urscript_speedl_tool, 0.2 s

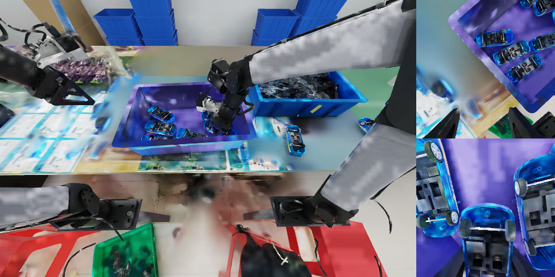R 44 400 311, -22 97 5, 48 7 88, 51. L -346 233 292, 29 89 36, 79 -1 -61, 64. Camera 458, 1 84 55, 100 -1 0

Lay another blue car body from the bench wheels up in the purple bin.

speedl(in_tool([0.003, 0.001, 0.004, 0.02, 0.01, 0.00]), a=5) # right
rq_move(156) # right
speedl(in_tool([0.000, 0.000, 0.000, 0.00, 0.00, 0.00]), a=5) # left
rq_move(78) # left
